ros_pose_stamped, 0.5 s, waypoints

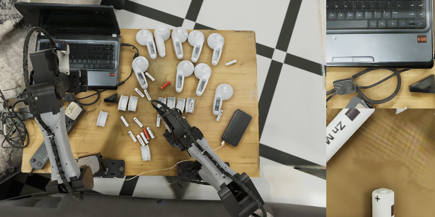R 153 -82 16, 24 21 -95, 64 -77 0, 25. L 277 248 306, 48 2 -88, -1 -100 -2, 93. Camera -17 -50 1263, 20 1 -98, 2 -100 0
right_pose: {position: {x: 0.1533, y: -0.0824, z: 0.0163}, orientation: {x: -0.928, y: -0.336, z: -0.152, w: 0.056}}
right_gripper: {position: 0.0253}
left_pose: {position: {x: 0.2767, y: 0.2476, z: 0.3058}, orientation: {x: -0.969, y: 0.006, z: -0.247, w: 0.011}}
left_gripper: {position: 0.0932}

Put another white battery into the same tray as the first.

right_pose: {position: {x: 0.1544, y: -0.0829, z: 0.0171}, orientation: {x: -0.928, y: -0.335, z: -0.155, w: 0.059}}
right_gripper: {position: 0.0258}
left_pose: {position: {x: 0.2766, y: 0.2475, z: 0.3058}, orientation: {x: -0.969, y: 0.006, z: -0.247, w: 0.011}}
